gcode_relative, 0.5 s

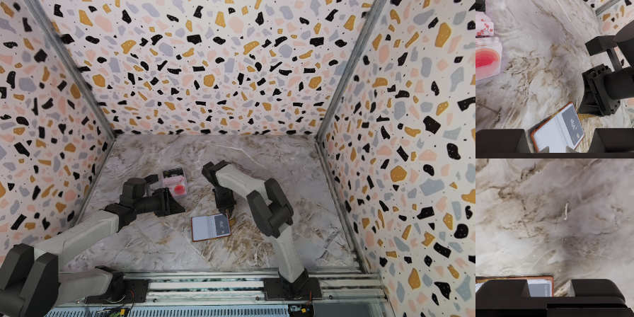R 263 -75 33, -2 -8 -100, 19 -98 7, 12. L 252 107 97, 44 -72 -54, -24 -67 71, 20. Camera -123 -90 870, 64 -3 -77, -2 -100 2

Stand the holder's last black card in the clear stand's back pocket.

T1 G91 G1 X0.1 Y-0.6 Z0.1 A0.0 B0.0 C0.0 S11.5
T2 G91 G1 X-36.2 Y-25.4 Z-30.4 A-4.6 B4.9 C10.1 S15.9
